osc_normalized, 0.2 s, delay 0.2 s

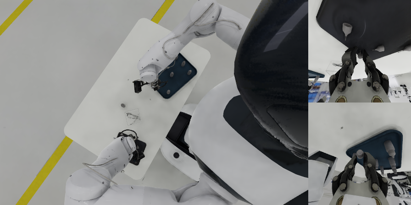R 342 -98 71, -20 -5 -98, 66 -75 -10, 19. L 305 277 20, 8 -4 -100, 45 89 0, 14. Camera 212 137 972, 10 -15 -98, -84 -54 0

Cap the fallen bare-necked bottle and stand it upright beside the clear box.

[0.007, 0.013, 0.076, 0.009, -0.049, 0.003, 1.00, 0.006, -0.018, 0.229, 0.002, 0.005, 0.184, 1.00]
